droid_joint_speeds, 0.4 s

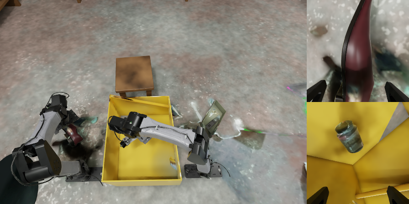R joints 70 111 109 -87 26 -60, 192 -2 199, 40 -14 -90, 72 66 22, 88. L joints 15 82 56 -49 -21 -29, 262 457 112, 13 41 -90, 73 -65 -19, 92. Camera -84 -45 945, 50 -1 -87, -3 -100 0

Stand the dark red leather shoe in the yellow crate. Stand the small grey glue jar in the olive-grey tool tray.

[0.20, 0.26, -0.11, 0.16, 0.09, -0.31, 0.04, 0.00, 0.00, 0.00, 0.02, -0.01, 0.00, 0.00]
